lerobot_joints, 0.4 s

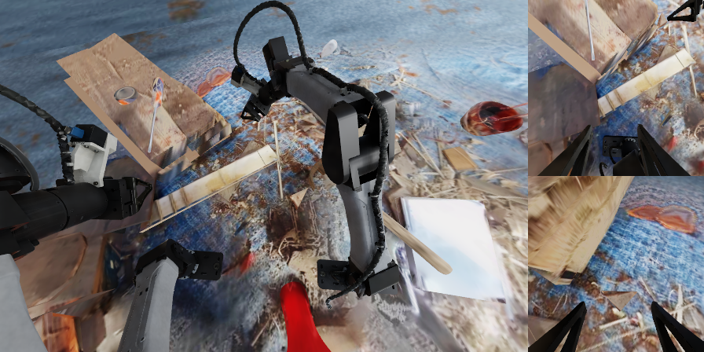R joints 25 141 122 -39 -32 -40, 501 96 70, 19 66 -72, 96 -28 0, 84. L joints 37 45 61 -81 16 31, 151 285 215, 50 3 -86, 4 -100 -1, 59. Camera 56 1 554, 37 5 -93, 6 -100 -3
{"right_j1.pos": 24.7, "right_j2.pos": 141.3, "right_j3.pos": 122.3, "right_j4.pos": -39.1, "right_j5.pos": -31.6, "right_j6.pos": -40.0, "right_grip.pos": 91, "left_j1.pos": 37.3, "left_j2.pos": 44.6, "left_j3.pos": 61.1, "left_j4.pos": -80.6, "left_j5.pos": 16.4, "left_j6.pos": 30.9, "left_grip.pos": 63}

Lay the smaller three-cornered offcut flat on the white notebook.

{"right_j1.pos": 25.5, "right_j2.pos": 144.7, "right_j3.pos": 122.8, "right_j4.pos": -35.4, "right_j5.pos": -30.8, "right_j6.pos": -38.3, "right_grip.pos": 91, "left_j1.pos": 37.5, "left_j2.pos": 44.6, "left_j3.pos": 61.2, "left_j4.pos": -80.6, "left_j5.pos": 16.4, "left_j6.pos": 30.9, "left_grip.pos": 64}
